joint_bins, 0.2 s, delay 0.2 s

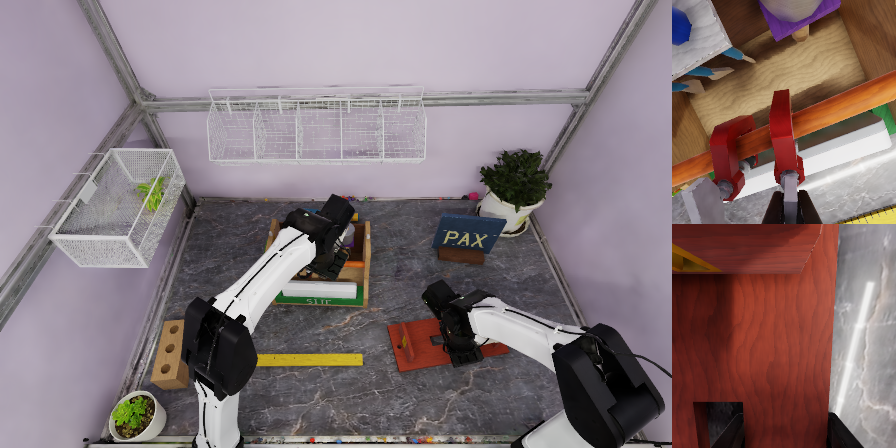R joints 27 95 52 -51 13 108, 237 -231 15, 4 -25 -97, -99 -16 0, 45. L joints -31 113 108 -70 -9 -2, 388 104 160, 29 0 -96, -45 -88 -14, 5. Camera -60 60 872, 64 1 -77, 0 -100 -2

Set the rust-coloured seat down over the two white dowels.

128 128 128 128 128 128 87 128 129 129 127 128 128 0
